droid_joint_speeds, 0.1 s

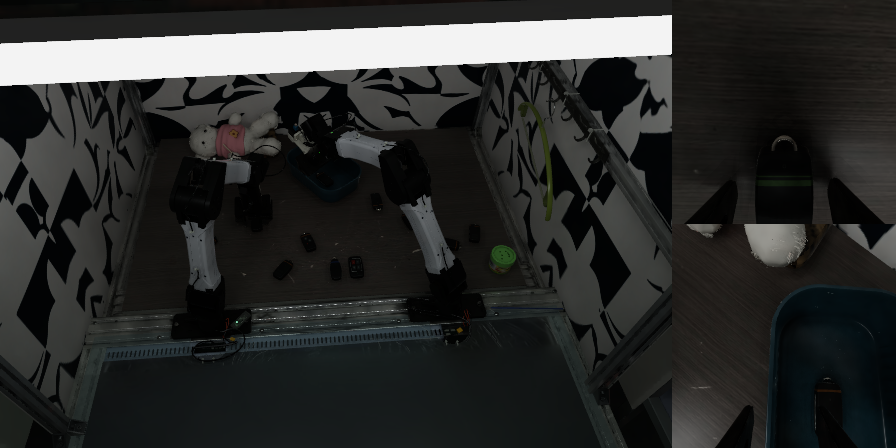R joints 37 128 109 -32 3 -5, 476 38 106, 53 34 -78, 63 -77 9, 42. L joints -20 105 65 -41 -4 -20, 335 199 17, 16 1 -99, 3 -100 0, 63. Camera -668 36 1138, 65 -5 -75, -8 -100 0

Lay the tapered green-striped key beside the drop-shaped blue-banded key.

[0.11, 0.05, -0.02, 0.10, 0.20, 0.14, 0.54, 0.00, 0.00, 0.00, 0.00, 0.00, 0.00, 0.76]
